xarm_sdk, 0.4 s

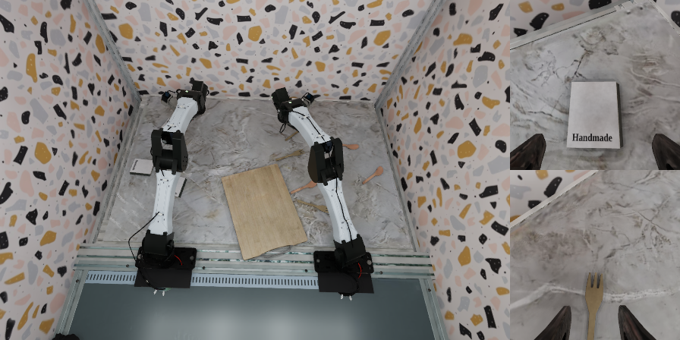R 571 -189 68, 48 -48 -73, -69 -72 2, 45. L 566 348 66, 27 65 -71, 91 -40 -2, 92. Camera -190 14 960, 50 -1 -87, 2 -100 2
right.set_servo_cartesian([571.3, -188.9, 67.5, 178.1, -43.1, -42.3])
right.set_gripper_position(415)
left.set_servo_cartesian([566.0, 348.2, 65.7, -178.3, -44.5, 65.0])
left.set_gripper_position(850)

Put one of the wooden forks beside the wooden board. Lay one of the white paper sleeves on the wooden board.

right.set_servo_cartesian([579.6, -193.3, 40.2, 178.2, -43.1, -42.9])
right.set_gripper_position(464)
left.set_servo_cartesian([567.2, 354.5, 38.6, -179.0, -44.4, 65.4])
